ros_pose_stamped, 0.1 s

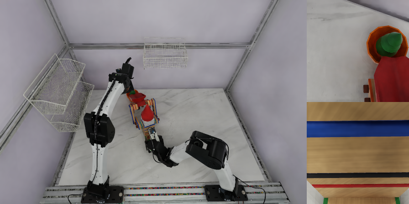R 307 65 13, 81 32 -49, 36 -93 -1, 63. L 533 234 218, 54 21 -81, 37 -93 0, 16. Camera -127 62 878, 65 -1 -76, -2 -100 0
right_pose: {position: {x: 0.3067, y: 0.0652, z: 0.0131}, orientation: {x: -0.848, y: -0.156, z: -0.497, w: 0.097}}
right_gripper: {position: 0.0629}
left_pose: {position: {x: 0.5329, y: 0.2339, z: 0.2177}, orientation: {x: -0.934, y: -0.182, z: -0.302, w: 0.056}}
left_gripper: {position: 0.0159}

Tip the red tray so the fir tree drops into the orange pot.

right_pose: {position: {x: 0.2865, y: 0.0571, z: 0.0120}, orientation: {x: -0.851, y: -0.162, z: -0.490, w: 0.094}}
right_gripper: {position: 0.0218}
left_gripper: {position: 0.0161}
